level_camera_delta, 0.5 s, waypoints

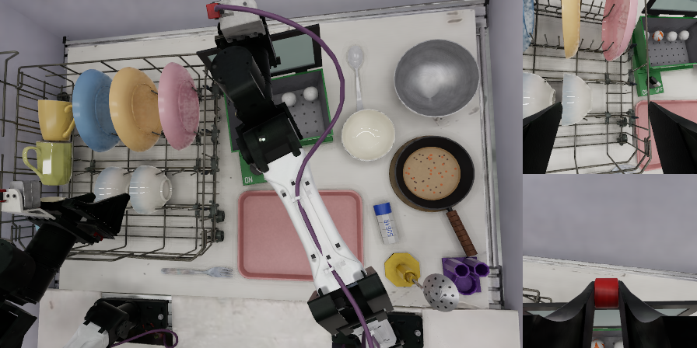R -131 575 307, -14 23 96, 99 0 14, 22. L -407 570 8, 17 51 85, 96 -29 -2, 89. Camera 876, -19 98 8, 98 19 0

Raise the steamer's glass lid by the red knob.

R497504506499500501478 L500500500
